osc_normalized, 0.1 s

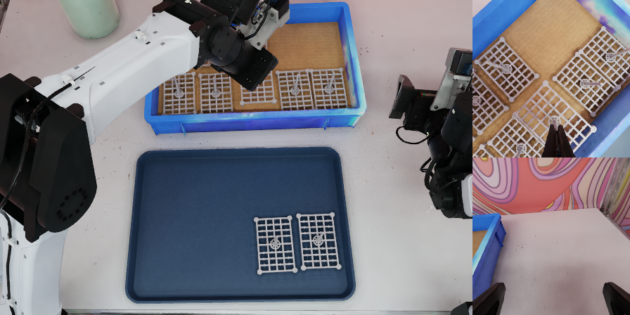R 418 -313 103, 95 -11 -30, -12 -99 -3, 96. L 446 -10 111, 36 -35 -86, -69 -72 0, 4. Camera -2 1 725, 41 3 -91, 1 -100 -3

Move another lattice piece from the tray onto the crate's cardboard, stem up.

[0.000, 0.000, 0.000, 0.000, 0.000, 0.000, -1.00, 0.001, -0.002, -0.014, 0.000, 0.000, 0.000, 1.00]
